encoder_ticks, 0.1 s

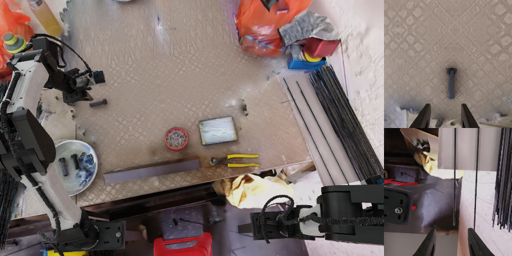R joints -100 80 55 -72 -17 -113, 17 -499 95, 31 7 -95, 21 -98 -1, 39. L joints 9 124 106 -64 19 89, 456 321 86, 19 -30 -94, -98 -17 -14, 36. Camera -13 -10 851, 39 -2 -92, -6 -100 0
913,2959,2673,1225,1852,764,39,2153,3457,3254,1325,2261,3064,36

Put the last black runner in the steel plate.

913,2959,2673,1225,1852,764,40,2151,3495,3267,1316,2253,3050,37
